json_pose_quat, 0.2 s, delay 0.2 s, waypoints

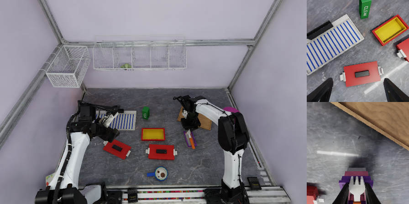R 347 -169 53, -9 -1 -100, 13 -99 0, 25. L 284 263 187, 47 -33 -82, -58 -81 -1, 82. Camera -118 63 894, 64 -2 -77, -2 -100 1
{"right": {"position": [0.347, -0.169, 0.053], "rotation": [0.003, 0.997, 0.066, -0.048], "gripper": 0.025}, "left": {"position": [0.284, 0.263, 0.187], "rotation": [0.089, 0.908, -0.292, 0.286], "gripper": 0.082}}

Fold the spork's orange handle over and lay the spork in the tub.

{"right": {"position": [0.337, -0.159, 0.103], "rotation": [-0.029, 0.993, -0.050, -0.108], "gripper": 0.000}, "left": {"position": [0.290, 0.259, 0.189], "rotation": [0.095, 0.911, -0.267, 0.301]}}
